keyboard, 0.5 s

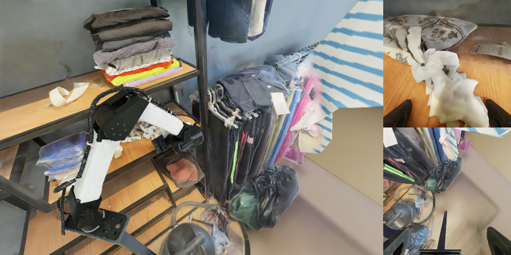R 519 245 255, 9 89 45, 97 1 -22, 94. L -198 535 526, -67 39 64, 70 4 71, 94. Camera 840, -6 68 73, 100 9 0

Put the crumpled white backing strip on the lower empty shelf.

L> f1
